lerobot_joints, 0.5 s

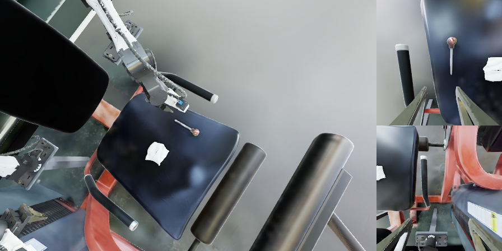R joints -12 77 98 -84 -5 -12, 275 -373 377, 45 -1 -89, 1 -100 2, 93. L joints -26 96 78 -43 -14 -20, 391 183 235, 54 1 -84, -3 -100 -3, 50. Camera 540 49 1072, -7 11 -99, 84 54 0
{"right_j1.pos": -12.3, "right_j2.pos": 77.1, "right_j3.pos": 97.6, "right_j4.pos": -83.7, "right_j5.pos": -5.0, "right_j6.pos": -12.1, "right_grip.pos": 100, "left_j1.pos": -26.2, "left_j2.pos": 95.5, "left_j3.pos": 78.0, "left_j4.pos": -42.6, "left_j5.pos": -14.1, "left_j6.pos": -20.0, "left_grip.pos": 53}

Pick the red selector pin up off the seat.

{"right_j1.pos": -12.3, "right_j2.pos": 77.1, "right_j3.pos": 97.6, "right_j4.pos": -83.7, "right_j5.pos": -5.0, "right_j6.pos": -12.1, "right_grip.pos": 100, "left_j1.pos": -28.8, "left_j2.pos": 103.1, "left_j3.pos": 78.3, "left_j4.pos": -34.3, "left_j5.pos": -17.0, "left_j6.pos": -23.4, "left_grip.pos": 45}
